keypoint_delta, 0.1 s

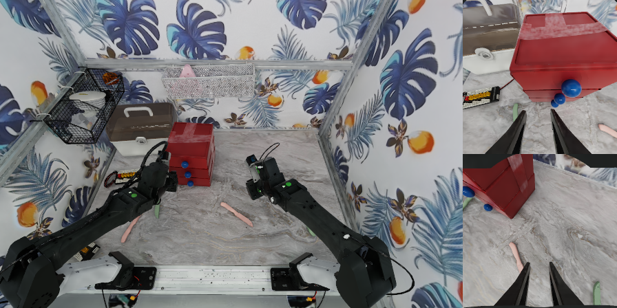R 83 706 419, -30 77 57, 89 0 46, 29. L -238 685 455, 5 55 83, 100 3 -8, 39. Camera 872, 0 78 63, 100 0 0

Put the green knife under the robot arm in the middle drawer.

R500500500496500498504500502 L484509475498510495488516487
